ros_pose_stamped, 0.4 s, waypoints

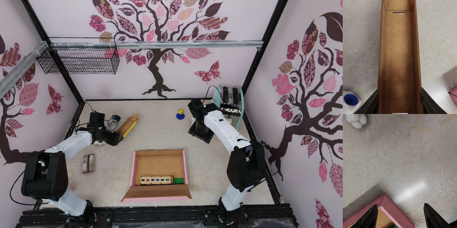R 323 -219 152, 15 -9 -98, -58 -82 -1, 65. L 386 227 85, 48 -29 -83, -48 -88 4, 53. Camera -143 -54 879, 65 -2 -76, -3 -100 0
right_pose: {position: {x: 0.3231, y: -0.2191, z: 0.1516}, orientation: {x: 0.949, y: -0.303, z: 0.088, w: 0.022}}
right_gripper: {position: 0.0654}
left_pose: {position: {x: 0.3864, y: 0.2267, z: 0.0852}, orientation: {x: 0.928, y: -0.231, z: 0.279, w: 0.089}}
left_gripper: {position: 0.0529}

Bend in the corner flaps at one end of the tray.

right_pose: {position: {x: 0.3546, y: -0.1894, z: 0.1425}, orientation: {x: 0.903, y: -0.424, z: 0.065, w: 0.020}}
right_gripper: {position: 0.0657}
left_pose: {position: {x: 0.3692, y: 0.1639, z: 0.0920}, orientation: {x: 0.849, y: -0.413, z: 0.295, w: 0.146}}
left_gripper: {position: 0.0495}
